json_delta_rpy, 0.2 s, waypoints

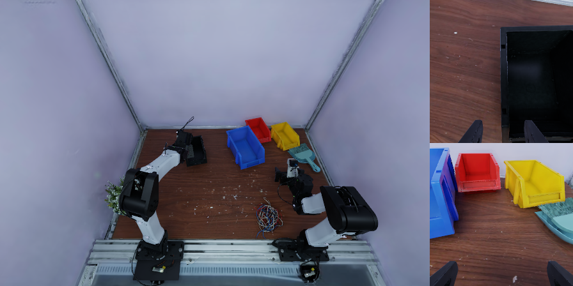R 365 -302 82, 95 3 -30, 5 -100 4, 91. L 451 242 120, 63 13 -76, 21 -98 0, 41. Camera -124 56 881, 64 2 -77, 1 -100 -1

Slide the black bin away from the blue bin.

{"left": {"position": {"x": -1.6, "y": 0.7, "z": -0.8}, "rotation": {"roll": 0.6, "pitch": 1.5, "yaw": 1.0}, "grip": 0.44}}
